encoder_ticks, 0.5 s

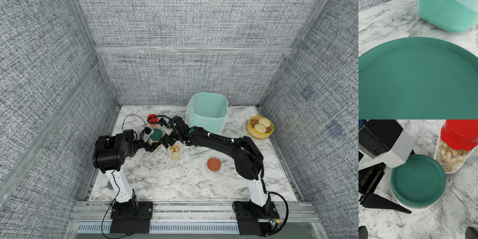R joints 51 120 96 -17 -5 -3, 355 157 154, 41 63 -66, 84 -54 0, 92. L joints 9 111 41 29 57 34, 394 226 58, 53 -77 -36, -81 -58 5, 84. Camera -121 71 876, 64 0 -77, 0 -100 0
2628,3414,3140,1855,1994,2009,92,2152,3312,2509,2376,2702,2435,84

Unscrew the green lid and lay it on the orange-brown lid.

2630,3439,3145,1899,1996,2009,94,2162,3338,2496,2435,2733,2447,60
